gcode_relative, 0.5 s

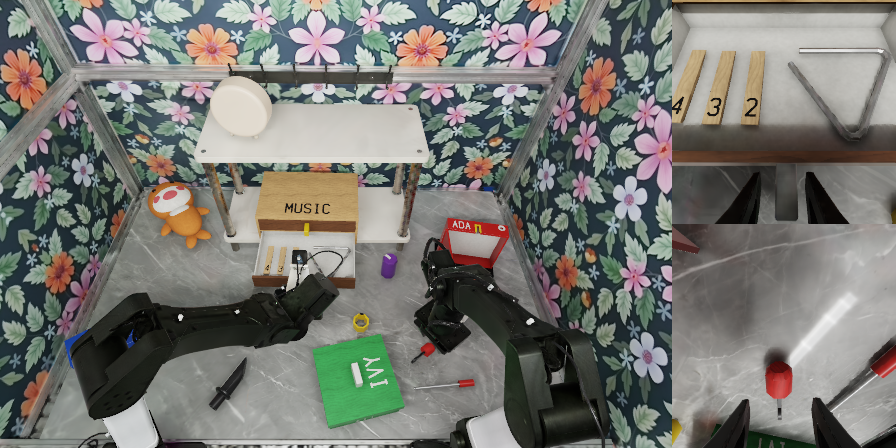R 228 -270 57, 0 0 -100, -81 -59 0, 45. L 334 26 92, 76 -2 -64, -3 -100 0, 34. Camera -130 -44 883, 64 -1 -76, 0 -100 1

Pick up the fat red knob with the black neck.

T1 G91 G1 X0.1 Y0.9 Z2.0 A-0.2 B0.0 C-0.1 S46.3
T2 G91 G1 X-7.0 Y3.9 Z2.6 A0.6 B0.7 C0.4 S34.3
